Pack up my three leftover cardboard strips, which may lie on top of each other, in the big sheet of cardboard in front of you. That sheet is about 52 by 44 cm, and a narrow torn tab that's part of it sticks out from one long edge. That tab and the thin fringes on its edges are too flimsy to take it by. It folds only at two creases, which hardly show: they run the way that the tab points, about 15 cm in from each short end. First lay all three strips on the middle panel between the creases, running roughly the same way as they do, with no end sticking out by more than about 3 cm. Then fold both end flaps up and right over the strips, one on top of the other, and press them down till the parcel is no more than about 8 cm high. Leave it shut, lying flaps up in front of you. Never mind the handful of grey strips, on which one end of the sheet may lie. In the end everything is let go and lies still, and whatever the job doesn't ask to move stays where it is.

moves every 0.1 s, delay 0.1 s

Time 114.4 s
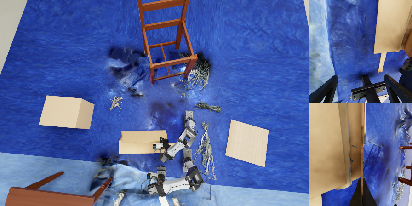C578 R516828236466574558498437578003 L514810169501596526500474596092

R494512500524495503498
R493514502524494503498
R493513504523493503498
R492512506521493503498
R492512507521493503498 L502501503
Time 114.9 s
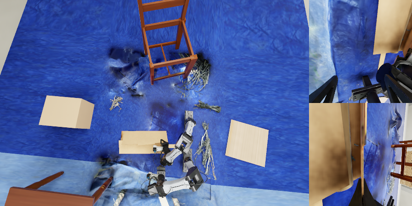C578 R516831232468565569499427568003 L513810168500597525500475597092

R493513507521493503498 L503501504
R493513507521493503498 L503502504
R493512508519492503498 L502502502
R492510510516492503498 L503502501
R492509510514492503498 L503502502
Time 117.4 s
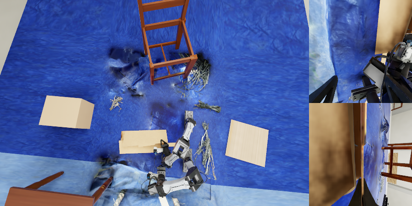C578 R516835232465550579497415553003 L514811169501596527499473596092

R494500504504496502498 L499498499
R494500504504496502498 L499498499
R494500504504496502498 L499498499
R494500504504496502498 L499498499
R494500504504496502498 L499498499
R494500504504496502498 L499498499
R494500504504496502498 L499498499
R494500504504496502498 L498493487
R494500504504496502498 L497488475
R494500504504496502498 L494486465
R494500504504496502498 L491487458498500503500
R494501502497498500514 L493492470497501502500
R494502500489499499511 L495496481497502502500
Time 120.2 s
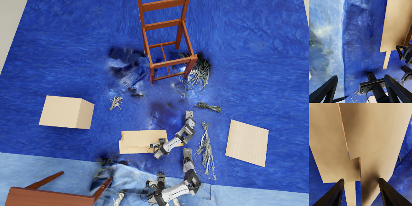C578 R517837224495599514494486599067 L512805157501597526500474597092

R495476496475499498500
R495478496479498500500
R495480496483498501500
R495487493489498503500
R494493490493499505500
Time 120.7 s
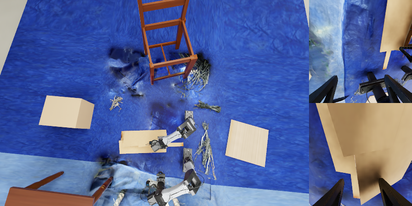C578 R517835224503599488495512599067 L512805157501597526500474597092

R494494491496499505500
R494498490496500505500
R494500489497500505500
R494503489497500505500
R494504488497499505500
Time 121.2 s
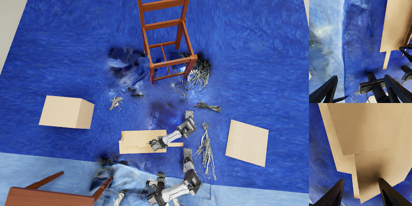C578 R517835223502599485495515599067 L512805157501597526500474597092

R496506490498500504500
R496506490498500503500
R496505490499500503500
R496503492499500503500
R496500493499500503500
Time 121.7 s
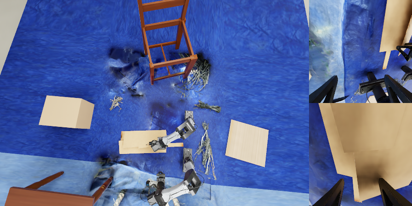C578 R517838221502599484495516599067 L512805157501597526500474597092

R496499493499500503500
R495499493499500504500
R495499493499500504500
R496499493499500503500
R496499493499500503500
R495499493499500503500
R495499493499500504500
R495499493499500504500
R496499493499500503500
R496499493499500503500
R496499493499500503500
R495500493499500503500
R495502493499500504500
R495502493499500504500
R496501494499500503500
R495479498498500503500
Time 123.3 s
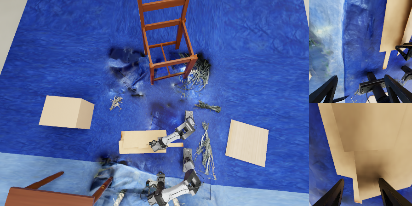C578 R517839221502599484495516599067 L512805157501597526500474597092

R495458502497500503500
R492441512496500504500
R480427519494501510500
R471432526493501514511
R474445531495500513511
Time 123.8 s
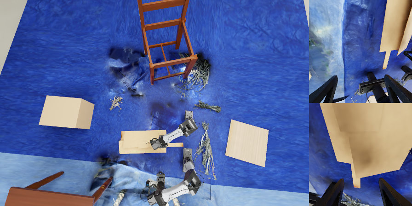C578 R520827227509598483496517598070 L512805157501597526500474597092

R480457533497499510505
R481464536498498510506
R480465538498498511506
R481467539498498512500
R482470541499497511505
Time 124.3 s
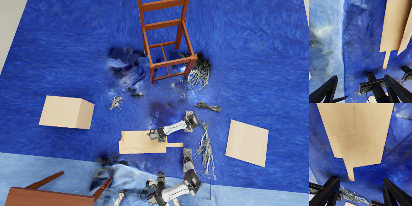C578 R517818241508597479499521598083 L512805157501597526500474597092

R483474542500497511505
R484476540500497510500
R485477529501497511500
R486478525501496511505
R486479523501497510505
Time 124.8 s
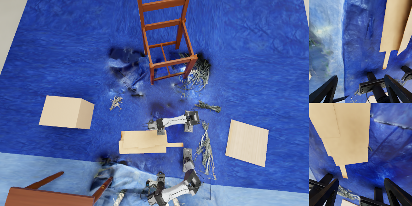C578 R515816255508597477499524597087 L512805157501597526500474597092

R487479524502498510500
R486480521502499510500
R487481518502499509500
R488481517503499509500
R488481516503499509500
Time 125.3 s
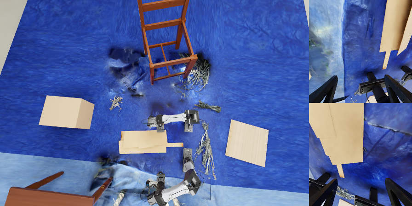C578 R514815261506597475496526597091 L512805157501597526500474597092

R488482516503499509500
R488482517503500508500
R488482515503500508500
R489483512503500508500
R490484509503500508500
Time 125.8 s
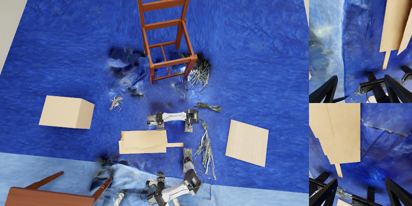C578 R513814265505596474496526596091 L512805157501597526500474597092

R490485508504500507500
R491485508504501507500
R491485508504501507500
R492486508504501506500
R494488507503501505500
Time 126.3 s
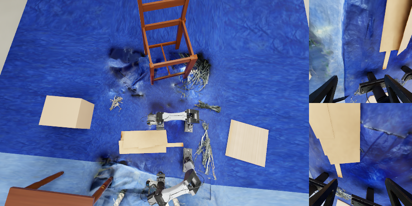C578 R513813265504597474495526596091 L512805157501597526500474597092

R497494505502500503500
R500499503
hold
hold
hold
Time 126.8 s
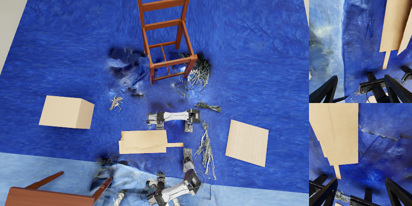C578 R511810267499597477494523597091 L512805157501597526500474597092

hold
hold
hold
hold
hold
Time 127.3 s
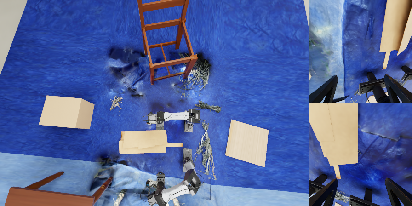C578 R511810267499597477494523597091 L512805157501597526500474597092

hold
hold
hold
hold
hold
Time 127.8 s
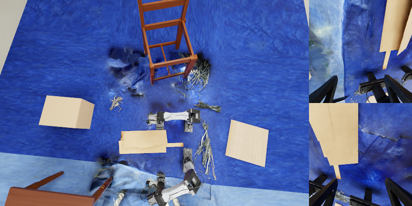C578 R511810267499597477494523597091 L512805157501597526500474597092

hold
hold
hold
hold
hold
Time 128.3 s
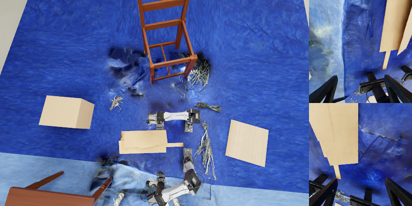C578 R511810267499597477494523597091 L512805157501597526500474597092

done
